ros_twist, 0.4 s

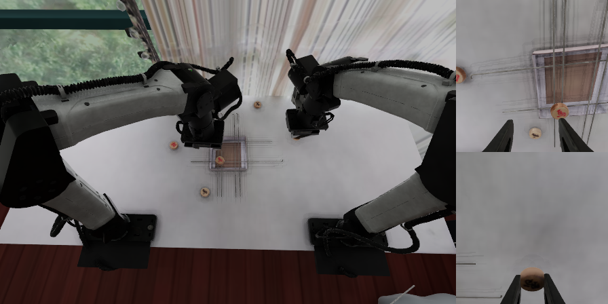R 274 -195 54, 1 1 -100, 6 -100 -1, 24. L 218 74 81, 1 -1 -100, -6 -100 1, 47. Camera -38 2 614, 41 2 -91, 2 -100 -1

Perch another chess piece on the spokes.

right_twist: {linear: {x: -0.055, y: 0.132, z: 0.006}, angular: {x: 0.00, y: 0.01, z: -0.01}}
right_gripper: {position: 0.017}
left_twist: {linear: {x: 0.036, y: 0.089, z: -0.002}, angular: {x: 0.02, y: 0.00, z: -0.27}}
left_gripper: {position: 0.048}
